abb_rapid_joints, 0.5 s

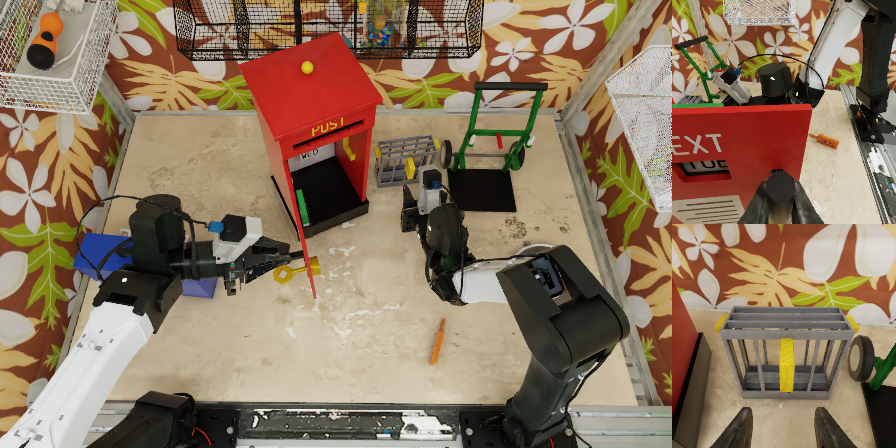R joints 24 109 41 57 14 3, 460 -144 103, 96 16 -22, 16 -99 0, 41. L joints -9 64 44 -12 67 30, 246 104 256, 17 -96 -21, -99 -17 0, 16. Camera -5 10 855, 45 2 -89, 1 -100 -2
T_ROB_R: MoveAbsJ [23.9,109.5,40.6,56.6,14.3,3.1], vmax, fine, tool0;
T_ROB_R: g_MoveTo 41.5;
T_ROB_L: MoveAbsJ [-9.5,64.0,44.4,-12.2,66.9,30.3], vmax, fine, tool0;
T_ROB_L: g_MoveTo 16.4;

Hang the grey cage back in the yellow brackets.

T_ROB_R: MoveAbsJ [22.1,116.1,49.0,54.8,12.6,2.7], vmax, fine, tool0;
T_ROB_R: g_MoveTo 40.4;
T_ROB_L: g_MoveTo 1.2;
